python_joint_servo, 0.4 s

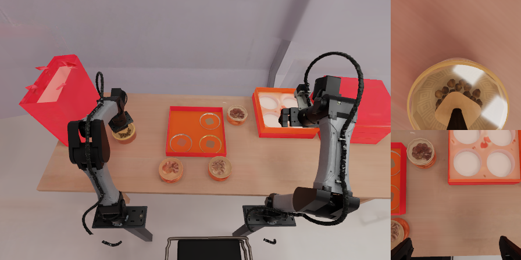R joints -13 76 98 -83 -5 -11, 273 -361 307, 48 -2 -88, -2 -100 2, 93. L joints 3 109 81 -50 -8 -33, 398 357 68, 19 16 -97, 60 -80 -1, 0. Camera -177 27 909, 56 -3 -83, -1 -100 3
right.servo_j([-0.234, 1.331, 1.702, -1.448, -0.090, -0.199])
right.gripper.move(0.093)
left.servo_j([0.056, 1.907, 1.413, -0.872, -0.148, -0.577])
left.gripper.move(0.000)

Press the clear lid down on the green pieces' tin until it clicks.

left.servo_j([0.023, 1.832, 1.400, -0.946, -0.153, -0.606])
